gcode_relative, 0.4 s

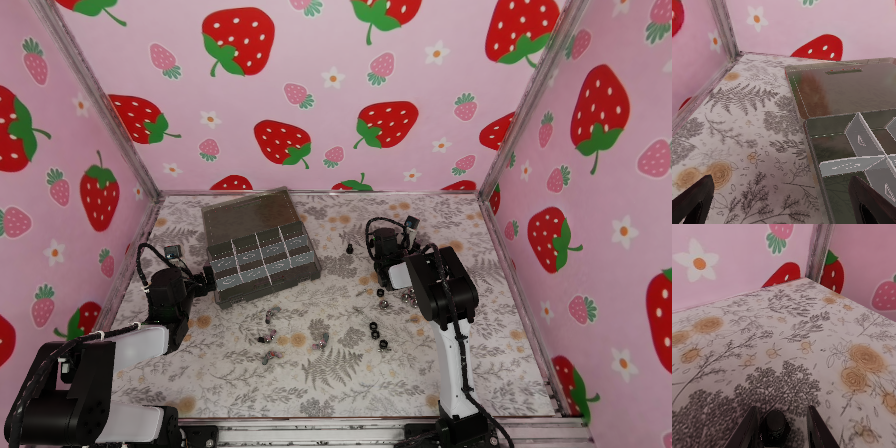R 524 -297 35, 73 -61 -32, -62 -78 7, 36. L 383 332 105, 90 20 -39, 21 -98 -2, 95. Camera -106 -53 892, 63 -1 -78, -1 -100 0

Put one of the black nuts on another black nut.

T1 G91 G1 X-66.4 Y27.6 Z-2.0 A10.3 B15.2 C11.7 S37.1
